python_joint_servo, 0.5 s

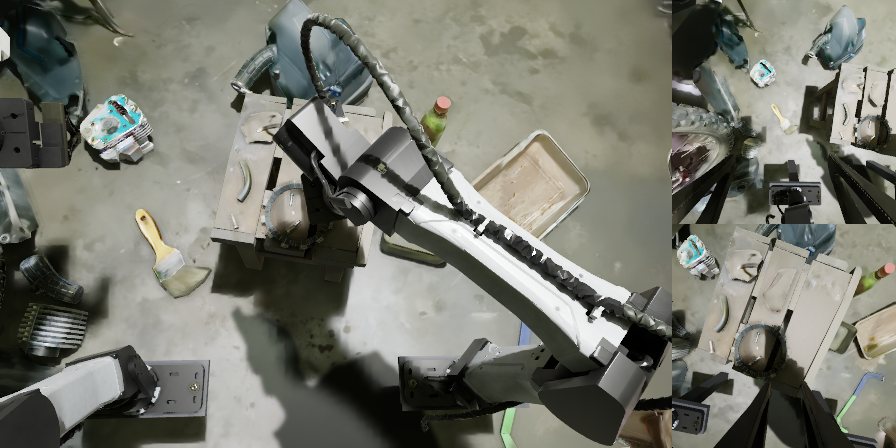R joints 47 88 82 -66 13 33, 255 -42 437, 38 7 -92, 20 -98 1, 32. L joints 14 76 99 -85 6 12, 270 309 557, 48 1 -88, 1 -100 0, 93. Camera 4 1 1020, 33 -7 -94, -2 -100 7
right.servo_j([0.819, 1.527, 1.425, -1.146, 0.226, 0.578])
right.gripper.move(0.032)
left.servo_j([0.242, 1.332, 1.728, -1.480, 0.106, 0.206])
left.gripper.move(0.093)

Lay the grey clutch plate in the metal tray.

right.servo_j([0.948, 1.697, 1.503, -1.073, 0.294, 0.721])
